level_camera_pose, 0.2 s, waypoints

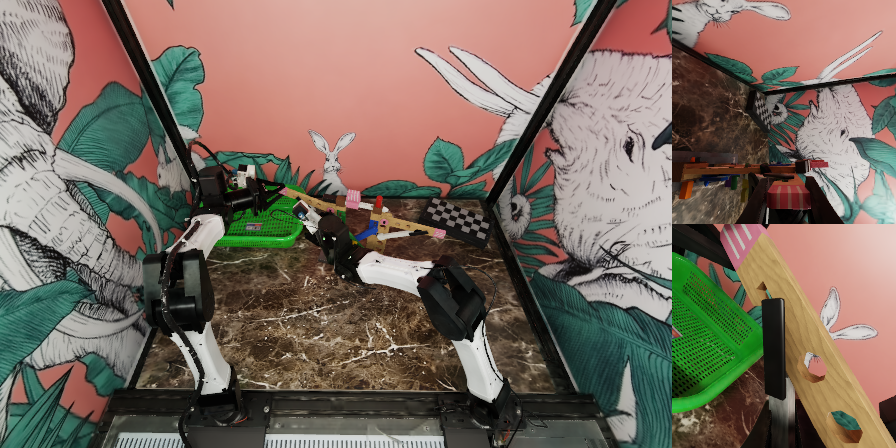R -53 661 597, -33 15 93, 74 -58 35, 15. L -154 596 624, 86 14 49, 20 -98 -9, 26. Camera 879, 1 77 64, 100 -1 0
R487665399467515593574442535015 L461649406586514549520402491026

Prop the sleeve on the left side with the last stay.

R487665399467515593574442535000 L461649406586514549520402491000
